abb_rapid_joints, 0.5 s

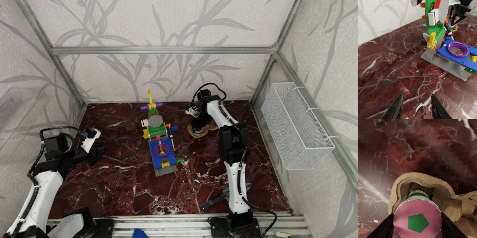R joints 12 133 117 -64 -8 -32, 485 -184 79, 16 17 -97, 70 -71 -1, 63. L joints 16 57 40 -29 45 36, 286 253 201, 66 -56 -50, -65 -76 1, 38. Camera -121 -72 892, 63 0 -78, -1 -100 0
T_ROB_R: MoveAbsJ [11.5,132.9,117.5,-63.6,-8.0,-32.3], vmax, fine, tool0;
T_ROB_R: g_MoveTo 62.7;
T_ROB_L: MoveAbsJ [15.8,57.1,40.3,-28.7,45.5,35.5], vmax, fine, tool0;
T_ROB_L: g_MoveTo 38.4;

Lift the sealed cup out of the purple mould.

T_ROB_R: MoveAbsJ [11.3,133.0,114.4,-59.3,-8.2,-32.0], vmax, fine, tool0;
T_ROB_R: g_MoveTo 57.3;
T_ROB_L: g_MoveTo 38.2;
